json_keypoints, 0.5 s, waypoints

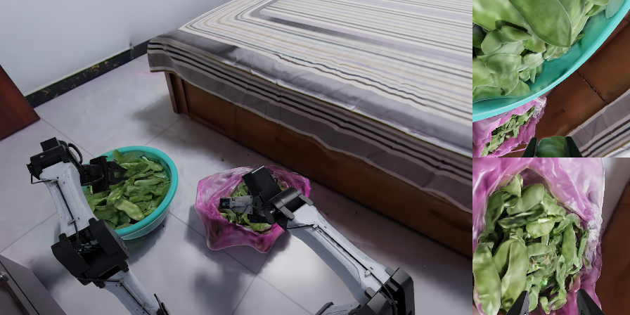R 314 -29 224, 54 19 -82, 84 -2 55, 41. L 380 386 274, 57 -42 -71, 82 19 54, 23. Camera -88 12 890, 67 2 -75, 2 -100 0
{"right": {"points": [249.6, -52.5, 322.7, 288.5, -28.9, 207.5, 340.0, -30.1, 241.0]}, "left": {"points": [312.4, 436.5, 358.7, 398.2, 390.5, 285.3, 362.8, 382.3, 261.9]}}

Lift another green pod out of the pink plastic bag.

{"right": {"points": [254.5, -69.6, 312.9, 270.7, -51.5, 191.3, 328.4, -56.0, 214.3]}, "left": {"points": [304.6, 475.1, 349.1, 391.7, 438.6, 272.3, 358.8, 426.0, 251.8]}}
